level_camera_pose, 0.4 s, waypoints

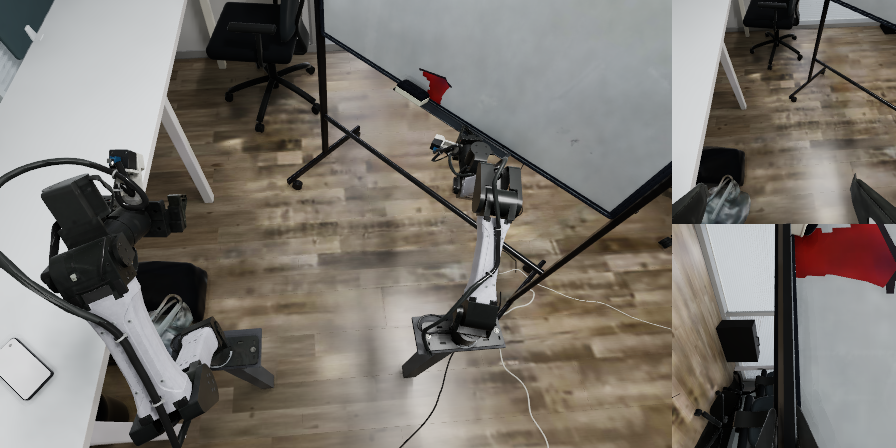R 419 898 853, 7 2 100, 2 -100 2, 9. L -334 566 367, 0 57 82, 100 0 0, 91. Camera 896, 0 87 49, 100 0 0
R605725463507502600502400502009 L417642342500557582600500500091

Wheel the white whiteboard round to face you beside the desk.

R597725456500502600502400502000 L417642342500557582600500500092
